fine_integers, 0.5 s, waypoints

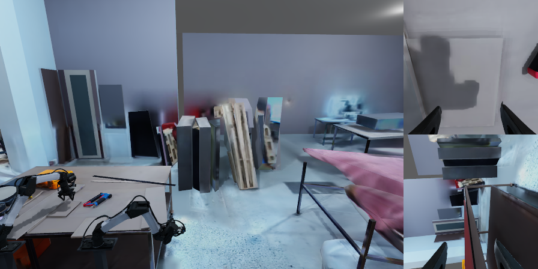R 215 -776 4, 99 -7 -11, -11 4 -99, 54. L 447 161 87, 9 -2 -100, -5 -100 2, 69. Camera -1054 -956 1041, 97 -4 -24, -4 -100 0
21530,-77602,404,-12262,13613,-11848,5368,44703,16093,8659,31188,-797,1405,6948

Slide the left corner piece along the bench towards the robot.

21529,-77612,398,-12263,13598,-11841,5314,52062,17570,6553,31185,-871,3439,6982
